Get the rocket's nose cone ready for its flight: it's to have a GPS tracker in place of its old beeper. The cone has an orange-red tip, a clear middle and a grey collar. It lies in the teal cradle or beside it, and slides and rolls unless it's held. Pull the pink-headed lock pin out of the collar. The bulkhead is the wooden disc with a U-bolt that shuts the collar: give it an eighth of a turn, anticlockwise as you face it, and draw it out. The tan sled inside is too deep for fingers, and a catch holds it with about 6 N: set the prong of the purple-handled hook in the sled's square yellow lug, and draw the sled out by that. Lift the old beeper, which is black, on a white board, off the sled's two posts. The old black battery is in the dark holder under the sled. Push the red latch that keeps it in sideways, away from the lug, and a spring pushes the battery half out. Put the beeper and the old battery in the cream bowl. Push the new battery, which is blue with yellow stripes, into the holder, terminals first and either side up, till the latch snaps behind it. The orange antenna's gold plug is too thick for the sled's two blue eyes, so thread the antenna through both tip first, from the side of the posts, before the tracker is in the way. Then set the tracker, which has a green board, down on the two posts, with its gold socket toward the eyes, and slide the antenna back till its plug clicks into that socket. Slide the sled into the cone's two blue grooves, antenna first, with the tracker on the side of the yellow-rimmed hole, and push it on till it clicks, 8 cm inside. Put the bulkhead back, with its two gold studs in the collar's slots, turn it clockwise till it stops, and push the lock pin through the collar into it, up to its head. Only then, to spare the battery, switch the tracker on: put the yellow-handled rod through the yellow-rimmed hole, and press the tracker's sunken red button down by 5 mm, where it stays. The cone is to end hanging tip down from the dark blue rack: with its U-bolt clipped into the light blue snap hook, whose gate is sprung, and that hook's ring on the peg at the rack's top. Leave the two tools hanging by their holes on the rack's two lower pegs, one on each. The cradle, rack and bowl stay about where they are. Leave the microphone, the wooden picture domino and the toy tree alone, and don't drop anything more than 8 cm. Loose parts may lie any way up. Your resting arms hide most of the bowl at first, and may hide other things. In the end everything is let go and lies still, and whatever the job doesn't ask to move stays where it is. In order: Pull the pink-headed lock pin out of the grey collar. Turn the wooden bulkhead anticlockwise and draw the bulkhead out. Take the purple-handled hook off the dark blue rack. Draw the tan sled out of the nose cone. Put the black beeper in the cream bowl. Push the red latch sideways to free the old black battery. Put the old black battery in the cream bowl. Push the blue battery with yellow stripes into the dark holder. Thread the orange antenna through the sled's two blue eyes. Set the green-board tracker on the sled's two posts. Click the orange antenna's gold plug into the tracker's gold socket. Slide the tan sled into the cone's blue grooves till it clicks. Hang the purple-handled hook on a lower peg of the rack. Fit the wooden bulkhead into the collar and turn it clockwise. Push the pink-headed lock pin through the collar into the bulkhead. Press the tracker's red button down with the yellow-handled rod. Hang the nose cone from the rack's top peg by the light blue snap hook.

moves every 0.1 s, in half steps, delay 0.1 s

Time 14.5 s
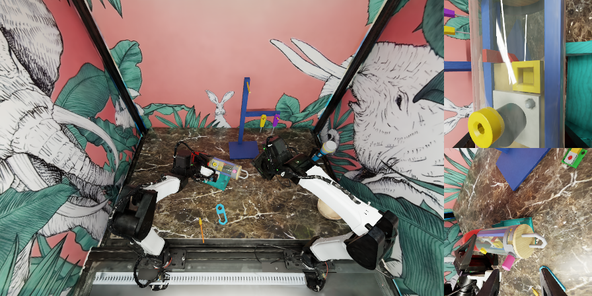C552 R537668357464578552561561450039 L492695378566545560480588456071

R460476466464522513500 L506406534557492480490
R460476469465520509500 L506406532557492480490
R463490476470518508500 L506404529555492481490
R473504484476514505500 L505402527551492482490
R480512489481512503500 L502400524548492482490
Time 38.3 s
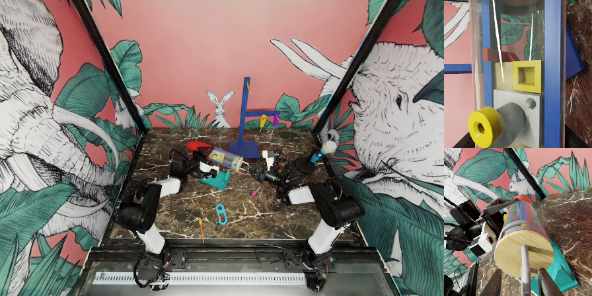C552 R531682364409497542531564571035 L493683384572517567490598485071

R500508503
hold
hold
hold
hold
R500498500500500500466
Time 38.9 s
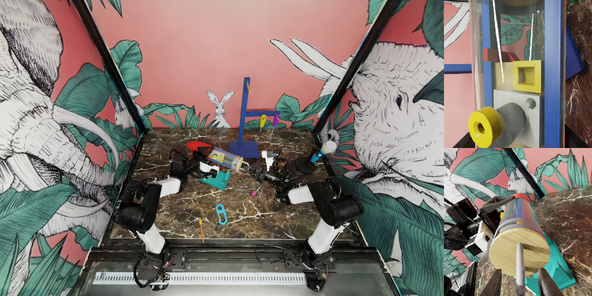C552 R531683365409499542531564570035 L493683384572517567490598485071

R500498500500500500466
R502498499500500500486
hold
R500498500500500500495
R500498500500500500495
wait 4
R500500497515500493495
R500500497529502485495
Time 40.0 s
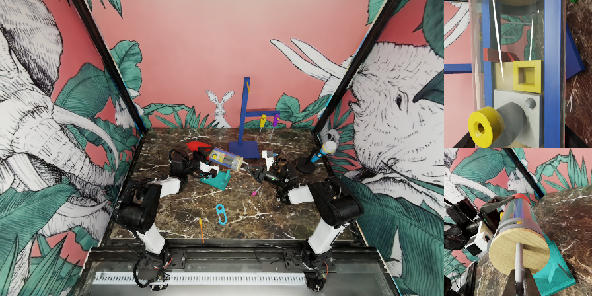C552 R531683365409499542532564570006 L493683384572518567490598485071

R500498497543502479495
R500498497550502475495
R500498497553502476495
R500496497554502474495
R499496496554502474495
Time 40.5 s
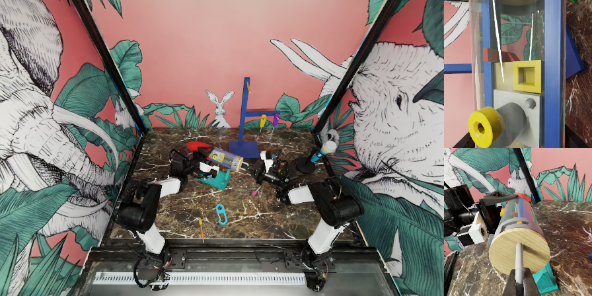C552 R531683365409499542538541583006 L493683384572518567490598485071

R500496497554502474495
R499496496551502477495
R499496496550502478495
R499496496545502479495
R500496497544502481495
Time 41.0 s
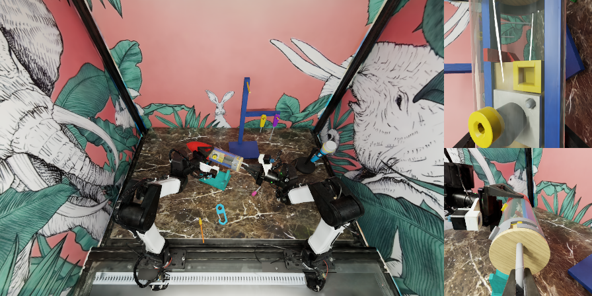C552 R531683365410500543542508590006 L493683384572518567490598485071

R499496496540502482495
R499496496537502484495
R500498497531500487495
R500500497526500488495
R500500500500500500495
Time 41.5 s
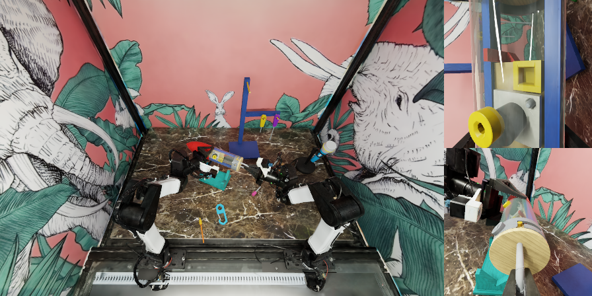C552 R531683365410500543543488590006 L493683384572517567490598485071

R500500500500500500495
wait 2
R503498495
R508498491500498503495
R511496485
R508496482498496504495
R514498480498496504495
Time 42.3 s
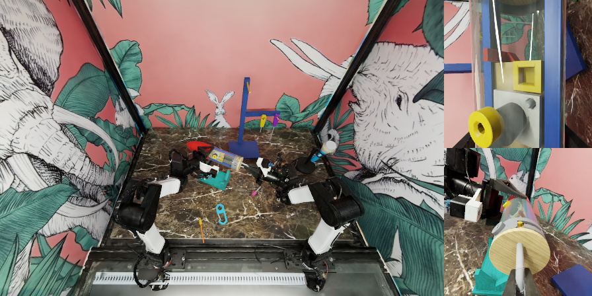C552 R531683365410499543543487590006 L493683384572517567490598486071

R517498480498496504495
R517500483
R518500482
R520500480
R521500479
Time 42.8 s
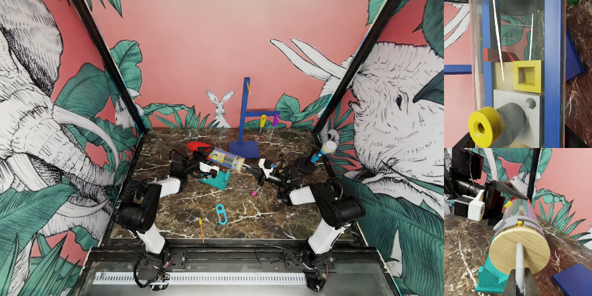C552 R533683363409499542542488590006 L493683384573517566491598484071

R517500483
R515500484497498503495
R517500486
R519500486
R517496486500498503495
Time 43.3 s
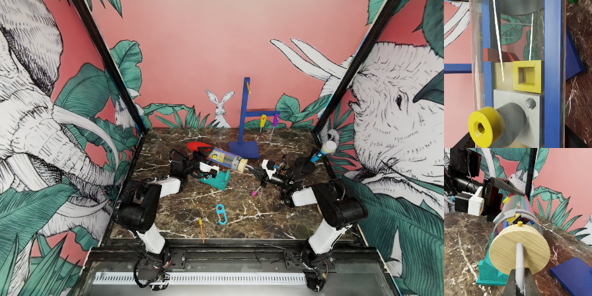C552 R536684363410500544543490590006 L493683384572518567491598484071

R510492484
R504490483
R501488483503496503495
R501488486
R501488486
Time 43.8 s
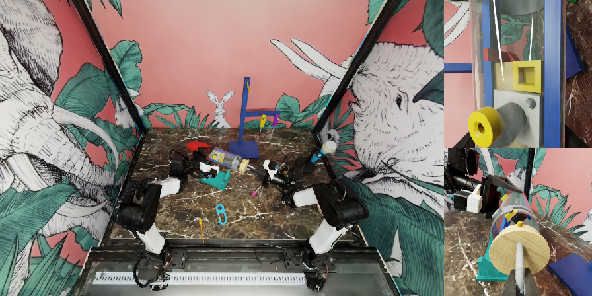C552 R538685363410500544544490589006 L493683384572518567491598484071

R501490486
R501490489
R501492492
R500494497
R500496497
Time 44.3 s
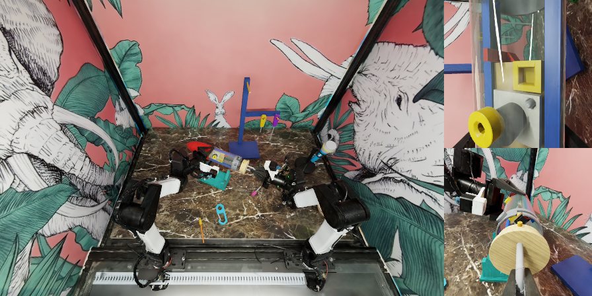C552 R538684361410499543543491590006 L493683384572518567490598485071

hold
hold
hold
hold
R525512489489504496495
R550522475479508494495
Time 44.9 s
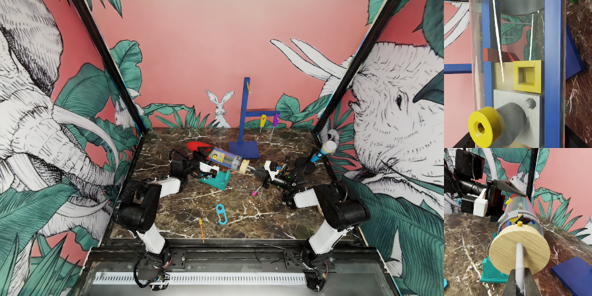C552 R538683361410499543543490590006 L493683384572518567490598485071

R553528476465516490495
R538536483455518488495
R522538492449520483495
R518546500445524482495
R523556499441526477495
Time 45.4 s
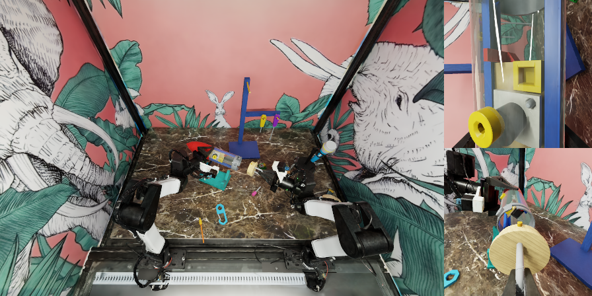C552 R547682356414508551551502586006 L493683384572517567490598485071

R524558498438526474495
R526560493438526471495
R526560488439524469495
R527562482439522466495
R529560478440520464495
